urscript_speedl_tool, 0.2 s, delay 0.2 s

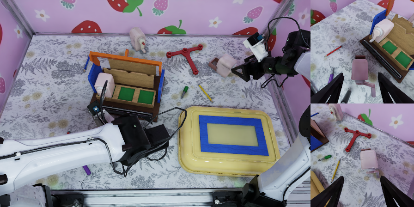R 351 578 480, -49 68 55, 77 5 63, 80. L -131 565 207, -46 69 55, 77 -1 64, 73. Camera 696, 2 88 47, 100 -3 0

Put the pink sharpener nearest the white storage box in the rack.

speedl(in_tool([-0.012, 0.016, 0.002, 0.01, 0.03, -0.05]), a=5) # right
rq_move(31) # right
speedl(in_tool([0.000, 0.000, 0.000, 0.00, 0.00, 0.00]), a=5) # left
rq_move(44) # left
